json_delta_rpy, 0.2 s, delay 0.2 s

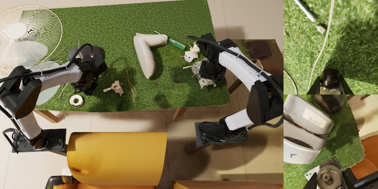R 234 -354 96, 2 -18 -98, -37 -92 16, 36. L 233 218 22, 11 23 -97, -46 -85 -25, 28. Camera -168 -25 1036, 34 -2 -94, -5 -100 1

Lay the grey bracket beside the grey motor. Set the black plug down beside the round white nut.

{"right": {"position": {"x": -2.5, "y": -2.7, "z": -21.3}, "rotation": {"roll": 0.3, "pitch": 0.2, "yaw": -0.2}, "grip": 0.00}, "left": {"position": {"x": 0.8, "y": -3.1, "z": 7.3}, "rotation": {"roll": -0.2, "pitch": -0.5, "yaw": -0.2}, "grip": 0.44}}
